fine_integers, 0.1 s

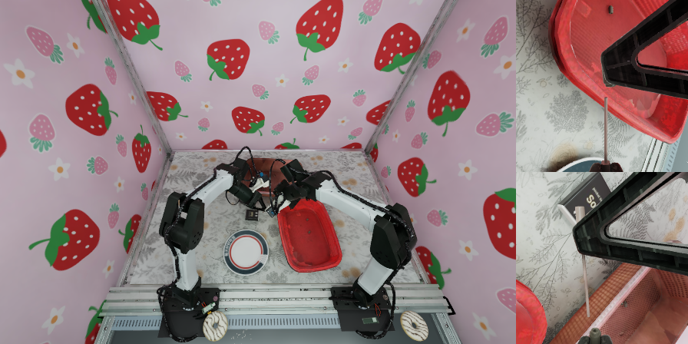R 333 -13 147, 29 46 -84, 56 64 53, 6. L 296 39 131, -24 -70 -67, -59 -44 68, 4. Camera -124 63 878, 63 0 -77, -1 -100 0
33321,-1315,14691,9910,27314,8303,574,29576,3917,13138,21417,-8521,527,441

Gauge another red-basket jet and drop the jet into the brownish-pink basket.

38598,-5428,14192,10057,26656,7619,140,28522,4936,13312,21354,-7743,-441,0
